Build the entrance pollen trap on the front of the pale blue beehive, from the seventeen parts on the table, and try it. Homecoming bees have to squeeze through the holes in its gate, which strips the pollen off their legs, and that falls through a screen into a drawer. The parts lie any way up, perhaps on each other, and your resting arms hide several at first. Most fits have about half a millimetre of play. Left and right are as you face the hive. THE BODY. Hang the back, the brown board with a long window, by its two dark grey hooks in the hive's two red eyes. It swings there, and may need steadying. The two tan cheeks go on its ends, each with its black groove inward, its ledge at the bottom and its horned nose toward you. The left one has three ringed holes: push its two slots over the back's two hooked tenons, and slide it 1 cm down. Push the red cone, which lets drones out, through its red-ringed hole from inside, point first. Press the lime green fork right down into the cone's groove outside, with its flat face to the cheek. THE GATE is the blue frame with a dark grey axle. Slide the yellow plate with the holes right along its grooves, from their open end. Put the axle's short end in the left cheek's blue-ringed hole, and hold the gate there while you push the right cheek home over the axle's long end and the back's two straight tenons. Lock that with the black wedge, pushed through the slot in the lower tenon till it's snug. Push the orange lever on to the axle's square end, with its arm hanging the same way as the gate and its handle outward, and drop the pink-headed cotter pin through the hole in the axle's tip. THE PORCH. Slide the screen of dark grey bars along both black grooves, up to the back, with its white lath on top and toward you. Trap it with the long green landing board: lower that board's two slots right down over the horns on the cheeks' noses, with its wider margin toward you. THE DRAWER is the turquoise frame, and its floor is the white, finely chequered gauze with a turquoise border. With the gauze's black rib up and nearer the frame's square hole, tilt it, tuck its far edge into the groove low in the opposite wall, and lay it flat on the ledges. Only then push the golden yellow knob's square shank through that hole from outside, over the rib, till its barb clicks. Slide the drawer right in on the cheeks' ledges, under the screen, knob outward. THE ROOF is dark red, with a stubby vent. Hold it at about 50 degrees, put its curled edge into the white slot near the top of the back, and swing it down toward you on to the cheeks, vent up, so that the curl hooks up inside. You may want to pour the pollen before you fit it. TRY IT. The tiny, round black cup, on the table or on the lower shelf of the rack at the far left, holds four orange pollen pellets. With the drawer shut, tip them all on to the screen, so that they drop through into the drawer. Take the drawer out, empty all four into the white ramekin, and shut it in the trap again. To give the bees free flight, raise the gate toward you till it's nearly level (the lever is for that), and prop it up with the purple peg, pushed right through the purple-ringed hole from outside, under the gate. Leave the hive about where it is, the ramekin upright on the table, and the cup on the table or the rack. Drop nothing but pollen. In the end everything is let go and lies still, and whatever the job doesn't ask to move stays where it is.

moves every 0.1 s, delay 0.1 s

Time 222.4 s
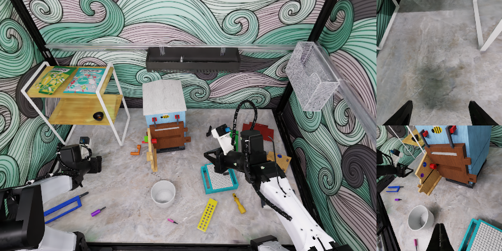C550 R516668354425546547565539565000 L393710374487569572599508511072

L483505479492478483500
L484505478493478483500
L483504478493478484500
L483504476493477484500
L485503476493477484500
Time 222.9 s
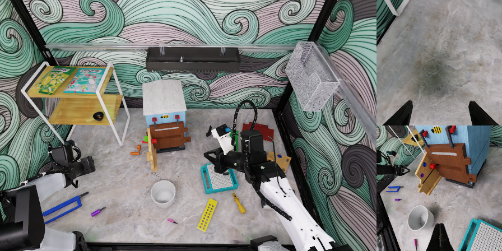C550 R516668354425546547565539565000 L386712368483577561592491537072

L486503475493477484500
L487503474493477485500
L488503473493476485500
L490503472493476485500
L490502471493476485500
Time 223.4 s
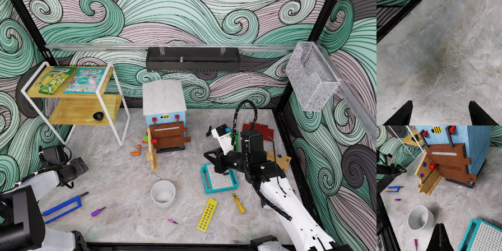C550 R516668354425546547565539565000 L380713361481584550575480563072

L491501471493476486500
L492501470492476486500
L494501469492476486500
L495500468492475486500
L496500467492475486500
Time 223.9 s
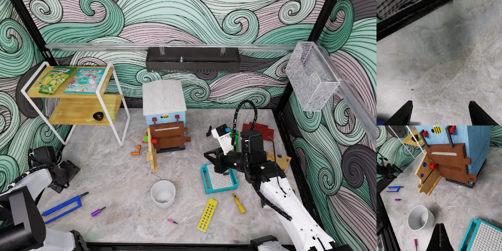C550 R516668354425546547565539565000 L374713353480590539550475583072

L498500466492475486500
L499499466492474487500
L501499465492474487500
L502498465491474487500
L502498464491474487500
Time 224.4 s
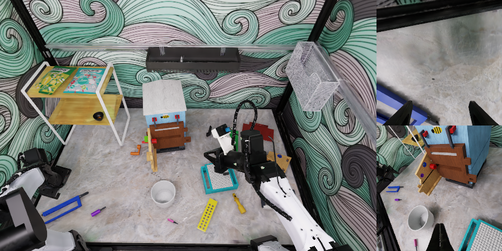C550 R516668354425546547565539565000 L371712345483594528518475595072

L504498464491474487500
L506498463491474487500
L507497463491474487500
L507497463491475488500
L506497463490475488500
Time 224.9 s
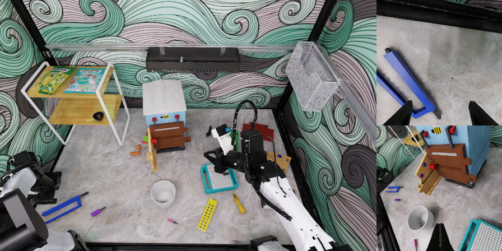C550 R516668354425546547565539565000 L369711336487598518485480597072

L506499462490476488500
L506500463490477488500
L509501469491483490500
L511503471492485490500
L511504474492487490500
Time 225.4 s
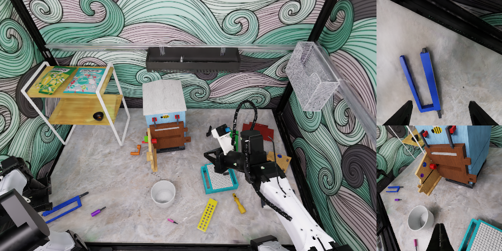C550 R516668354425546547565539566000 L367710327491599510458488590072

L510504474492488491500
L511507479493491492500
L512509483493494493500
L512511484494496493500
L512513484494497494500
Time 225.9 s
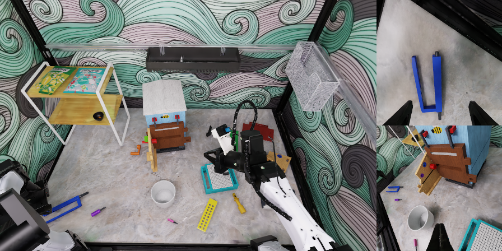C550 R516668354425546547565539566000 L366711325493600507451490586072

L512514485494498494500
L513513485494499494500
L513511485494499494500
L513508485494499494500
L513508485494499494500
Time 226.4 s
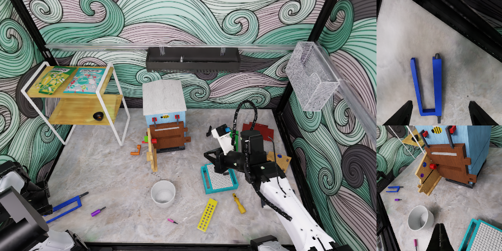C550 R516668354425546547565539566000 L366713325493599508450490586072

L514508484494499494500
L514507484494499494500
L513506486495499495500
L510503489496499496500
L506501493498499497500
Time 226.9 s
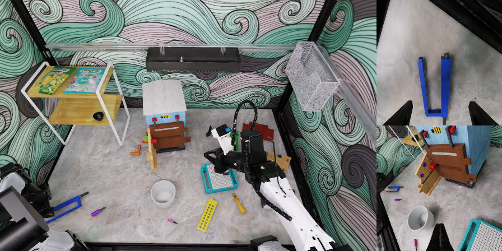C550 R516668354425546547565539566000 L369714322498600503449496586072

L502500497
hold
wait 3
L500505501
L499509501
L500516501
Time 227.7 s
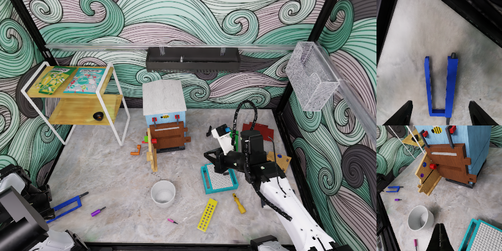C550 R516668354425546547565539566000 L370715321499600502449497586072

L498518502500500501500
L497518503
L495512504
L495510505501500503500
L495509505501500503500
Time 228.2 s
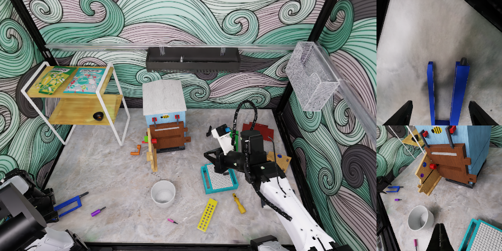C550 R516668354425546547565539566000 L370721321500600502448498586072

L496511504
L496510502
L496509502
L496508503
L497506503
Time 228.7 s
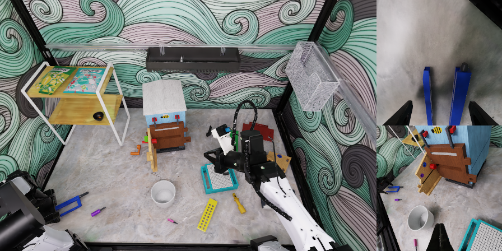C550 R516668354425546547565539566000 L370724321499600502448498585072

L497505502
L497503502
L498503501
L498502501
L498502501
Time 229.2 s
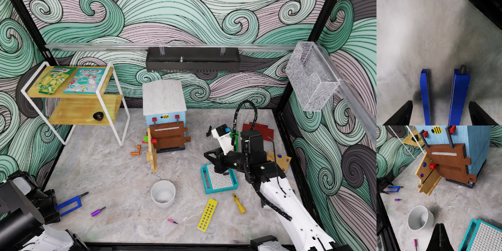C550 R516668354425546547565539566000 L369725321499600503448497585072

L498502500
L498501500
hold
hold
hold
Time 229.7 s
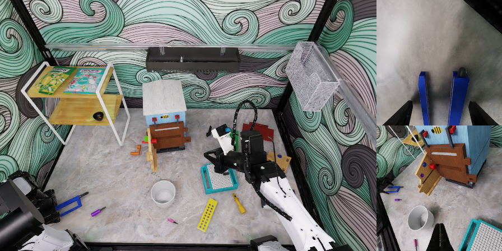C550 R516668354425546547565539566000 L369725321498600502448497585072

L500500500500501500460
L500500500500500500460
L500500500500500500460
L500500500500500500460
L501500500500500500460
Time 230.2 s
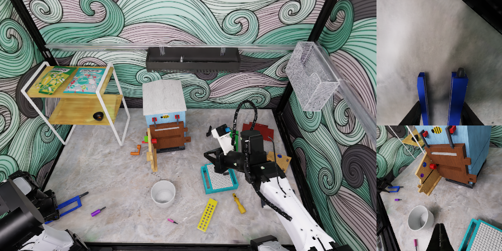C550 R516668354425546547565539566000 L369725321498600502448497585048

L501500500500500500460
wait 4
L500495500
L500491500
L500480500
L499470501
L497467503
L497471503
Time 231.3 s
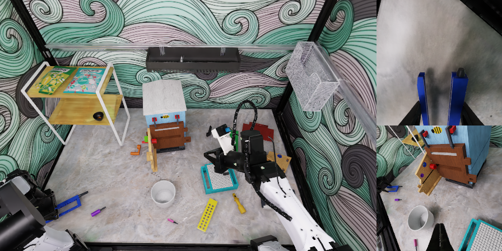C550 R516668354425546547565539566000 L369720322497600503448496585048

L500482500
L501488499
L500491500
L498491502
L496491504
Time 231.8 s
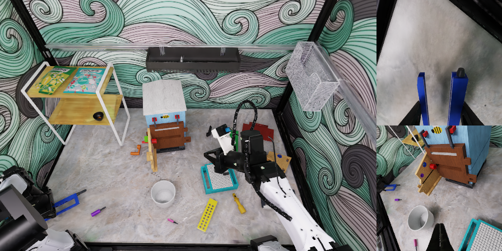C550 R516668354425546547565539566000 L370717321499600501448499585048

L496491504
L496492504
L498495502
hold
hold
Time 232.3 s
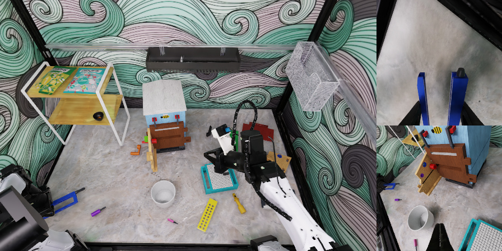C550 R516668354425546547565539566000 L369715321497600502448496585048

hold
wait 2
R499504500497501499540
R498508499493502499540
R497517497487505499540
R496525496481508498520
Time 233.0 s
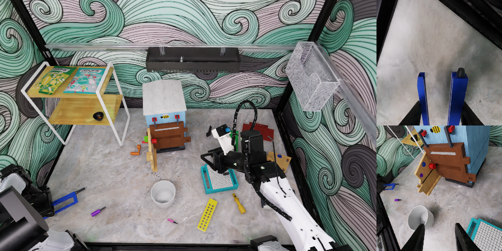C550 R516669354426548547566541563045 L369715321497600502448497585048

R495531494477510497513
R496535493474512495500
R498534491474513494500
R500533491475514494500
R502531490476515493500
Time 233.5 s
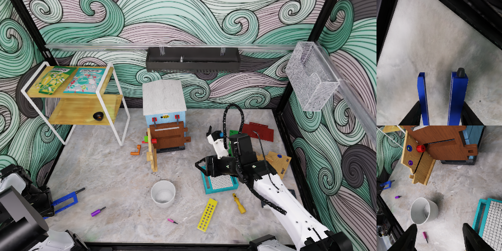C550 R513682350434565538575554539058 L369715321497600502448497585048

R502529490477516492500
R503530488477516490500
R504529487478516490500
R507528486479517488500
R508527485480517487500
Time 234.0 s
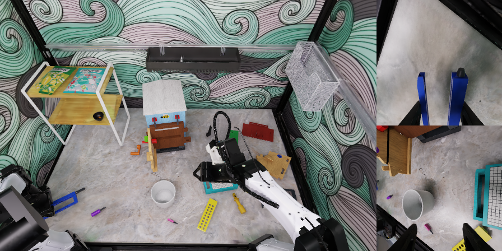C550 R513692345446579530584553514058 L369715321497600502448497585048

R510526484481518486500
R512526483481518485500
R514526482482518484500
R515525481483518482500
R517523480485519481500
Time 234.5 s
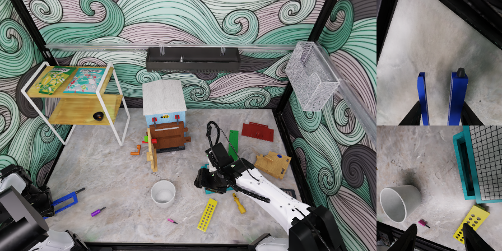C550 R515702337466592518592537485058 L369715321497600502448497585048

R519521479487519479500
R523519479488519478500
R524516481490518478500
R522511486493514481500
R521510488494512483500
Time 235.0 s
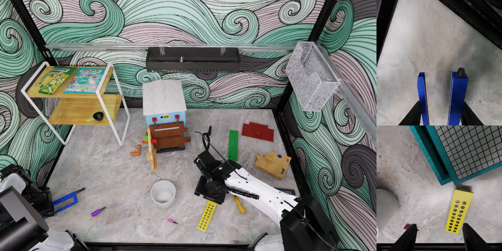C550 R519708331486598512593517466058 L369715321497600502448497585048

R519509489496510484500
R518509490496509484500
R515506492497506487500
R514507494497505490500
R513507496498503492500
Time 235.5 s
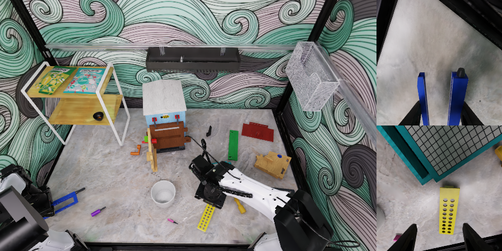C550 R521710329496599511590508458058 L369715321497600502448497585048

R512510496498502492500
R512512495497501492500
R512514494497501492500
R512512495497500492500
R511509495497500493500
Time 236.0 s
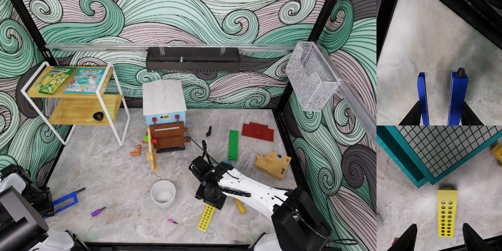C550 R522712329498599511590507456058 L369715321497600502448497585048

R511507495497500493500
R511506495497500493500
R511506494497500493500
R511506494497500493500
R510505495497500494500
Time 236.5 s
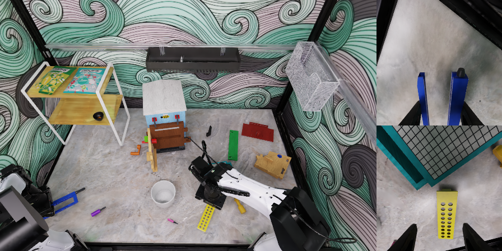C550 R522713329499599510590506456058 L369715321497600502448497585048

R508504495498500495500
R506502496498500496500
R504501497
R501500498
hold
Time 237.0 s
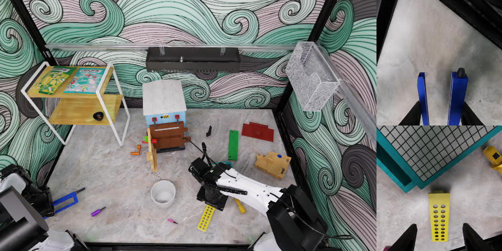C550 R524714328504600508590500456058 L369715321497600502448497585048

hold
R499499501
R499499501
R499499501
R499499501
R499499501
R499499501
R499499501
R499504502
R499510503
R499516504
R500520504
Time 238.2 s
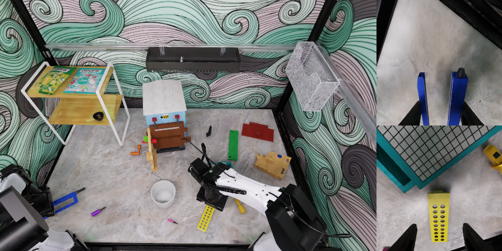C550 R524715328504600508590500456058 L369715321497600502448497585048

R501520503
R500515503
R500513504
R500512503
R501513502
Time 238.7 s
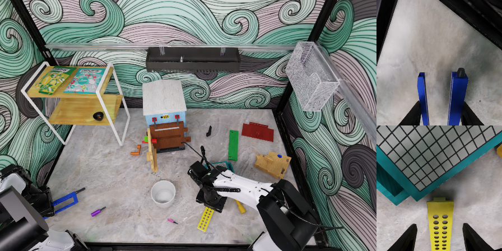C550 R524721329504600508590500456058 L369715321497600502448497585048

R502512502
R501511502
R501510502
R502508501
R502506500
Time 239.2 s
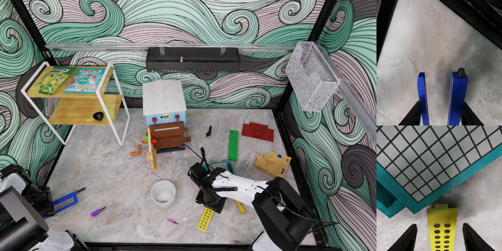C550 R524724329504600508590500456058 L369715321497600502448497585048

R502504500
R503504500
R503504499
R503504499
R502503499
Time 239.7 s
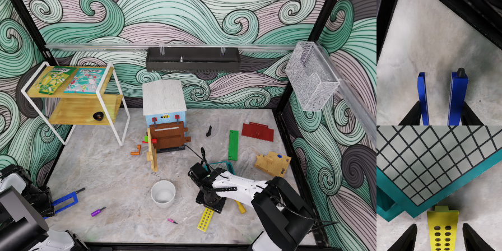C550 R524724329504600508590500456058 L369715321497600502448497585049

hold
hold
hold
hold
R500500499500500500460
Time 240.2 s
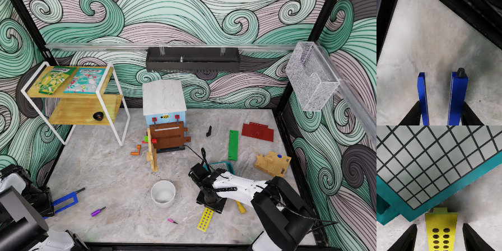C550 R524725329504600509590500456049 L369715321497600502448497585049

R500500500500500501460
R500500500500500501460
R500500500500500501467
R500500500500500500467
R500500500500500500467
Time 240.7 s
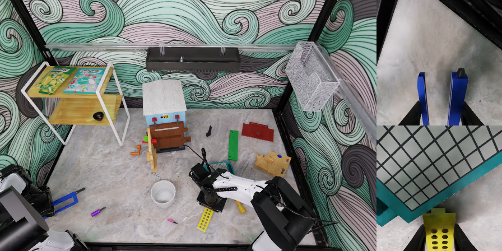C550 R524725329504600508590500456034 L369715321497600502448497585049

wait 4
R500495500
R500490500
R500480500
R500470500
R498466502
R498469502
R501480499
R502488498
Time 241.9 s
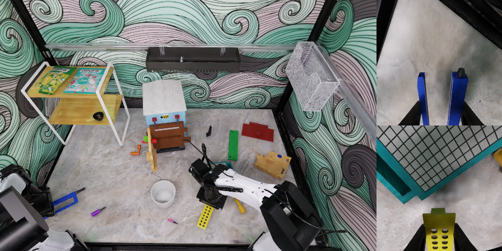C550 R524717329503600508590501456034 L369715321497600502448497585049

R500491499
R498491501
R498491502
R497491503
R497492503
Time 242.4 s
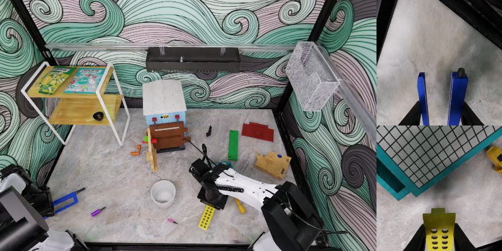C550 R525716329504600507590499456034 L369715321497600502448497585049

R498494502
R500497500
hold
hold
hold
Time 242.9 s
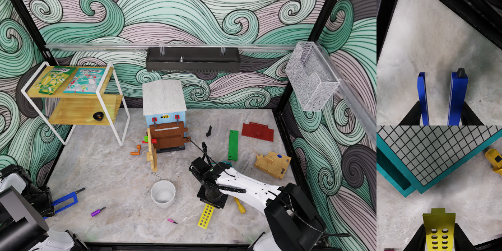C550 R524715329504600508590500456034 L369715321497600502448497585049

hold
R495497503501499503490 L501500507503503500490
R491494506502498505490 L503499513505506501490
R483487510504495510490 L506498525509512502490
R476482514506494513490 L508496535513517504490
R471477517508492517490 L511495541516520504490
R468473518508491518490 L513494543517521504490
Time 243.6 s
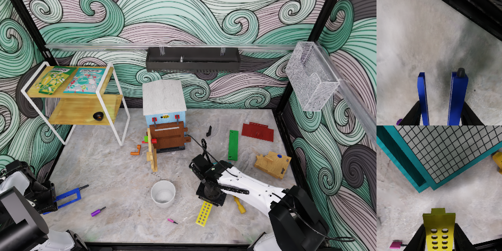C550 R520710332495599512591510460034 L371714330496599512460487591049

R466469518509489520490 L516495541517521504490
R465466519510488520490 L517494541517521504490
R471473515509490517490 L513495531514516503490
R471470515510489517490 L513493531515516503490
R471466515511489517490 L515492532515517504490
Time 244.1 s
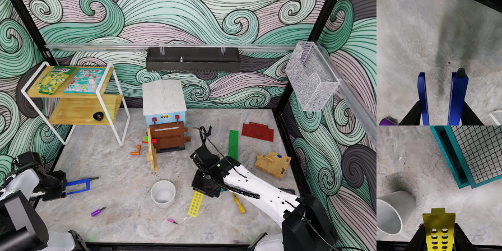C550 R511699337473594520591532473034 L378711343498595530483470594049

R473468514511490516490 L514493528514516504490
R472461515513489517490 L517490530515517504490
R472458515514488518490 L518489531516517504490
R474462514512489516490 L516489528515515503490
R474457514514489517490 L519488529516517503490
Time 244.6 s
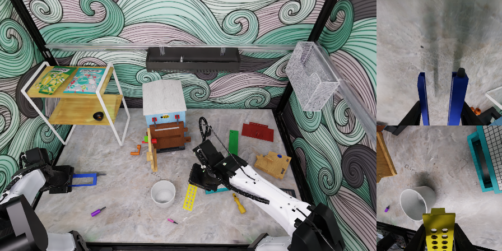C550 R505688340458587527587547486034 L385709351502591542500458591049

R474454512515488517490 L521486529517518503490
R477458511514489515490 L519487527515516504490
R477452511517488516490 L523484528517517504490
R476449510518487517490 L525482529518518504490
R479455509516489515490 L521484525516516503490
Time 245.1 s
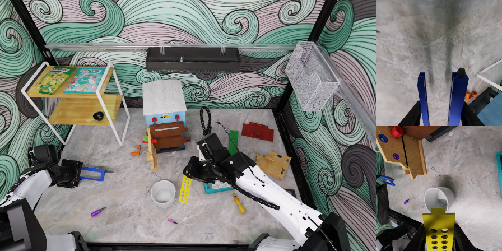C550 R500677342444576531581559501034 L393705358510585552517447583049

R479450508517488516490 L523481525517517503490
R480446507519488516490 L526479525519518503490
R482453506517489514490 L524481522517516503490
R483447504519489515490 L527479522519518503490
R483444502520488515490 L529476522520519503490
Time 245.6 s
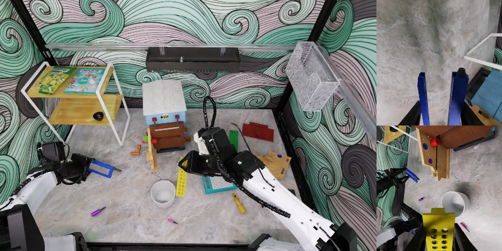C550 R496664342432564535572567518034 L402701363519578560531437571049

R485451503518489514490 L525479519518516503490
R486445501520488514490 L529476519519517503490
R487443499521488515490 L531474519521518503490
R488449499519489513490 L527477516519516502490
R489444496521489514490 L529474515520517502490
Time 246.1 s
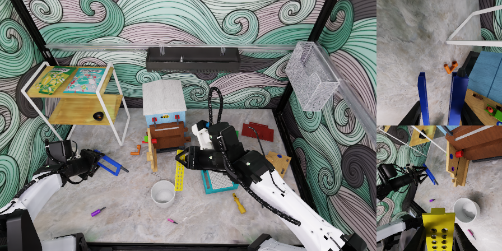C550 R494651341422551536562570535034 L414696367530569566544429554049

R490441494522488514490 L531472514521519502490
R491447495520490513490 L528473513520517502490
R492443493522489513490 L531472511521518502490
R494441490524488513490 L533471509522518501490
R494446491522489512490 L530472508520517501490
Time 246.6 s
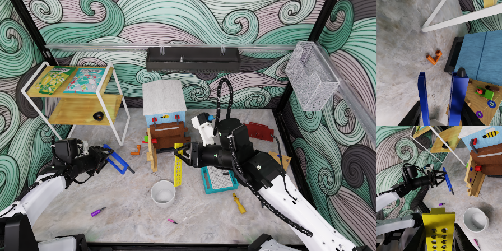C550 R494638338415538535552568552034 L424691368542560568553423536049

R496443488524489513490 L532470507522517501490
R497441485525489513490 L533468506523518501490
R498447487523490512490 L530470504522517501490
R499443483525490512490 L532468502523518500490
R501442481526489512490 L533467500524518500490
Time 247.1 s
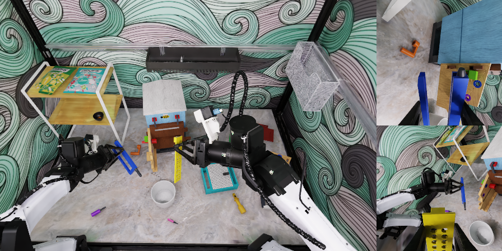C550 R494624334408523533540561569034 L434685368554551567557419515049

R500449483524490511490 L531469499522517500490
R497449485524489511490 L533466496524518500490
R493451487524487510490 L535464494526520500490
R493460491520489508490 L529468495523516499490
R482470505517487506490 L529468492523517499490
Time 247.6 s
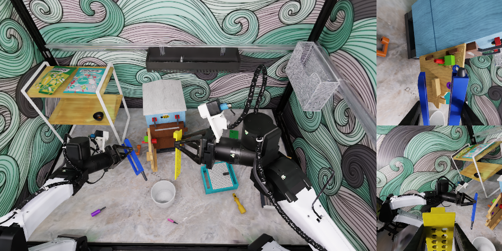C550 R494610328404509526527548583034 L447679365568540562557419490049

R471481516513485505490 L530467490524517498490
R472486518510486504490 L527469490523516499490
R470492522509486504490 L530466486525517498490
R470497522508485503490 L531464483526519497490
R479485511511487506490 L526469486523516498490
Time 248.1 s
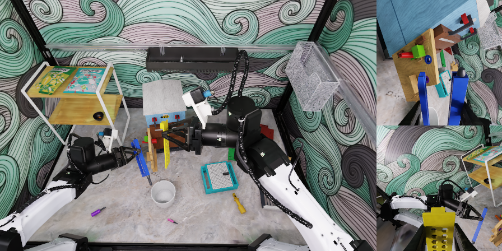C550 R484612337401509512515547587034 L456673360578531554552421469049

R480488511511488506490 L527467483525517497490
R481494511510488505490 L528466479526518496490
R485493509510490505490 L523469482524515496490
R489497506509492505490 L524467478525516496490
R494500499508494504490 L524466474527517495490
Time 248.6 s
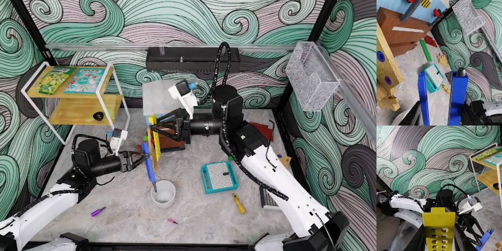C550 R478613342400508502506544590034 L465667353588521543543426449049

R496497497508496505490 L520470478523514496490
R497502498506497504490 L521470474525516495490
R498502497506497503490 L521469471526517494490
R499498496506497504490 L517473476523514495490
R499494495506497504490 L517471470525516494490
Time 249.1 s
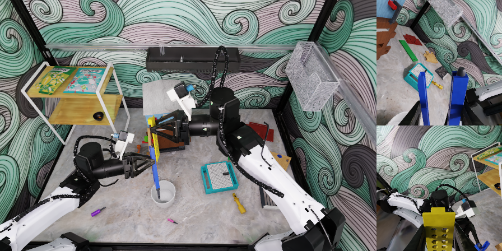C550 R477615342400507501504543590034 L474662344595512529529434430049

R499492495506497504490 L516470470526515493490
R499491495506497504490 L513473473523513493490
R499491495506497504490 L512475473522513493490
R499491495506497504490 L508477476521511493490
R499493496505498503490 L508478477521511493490
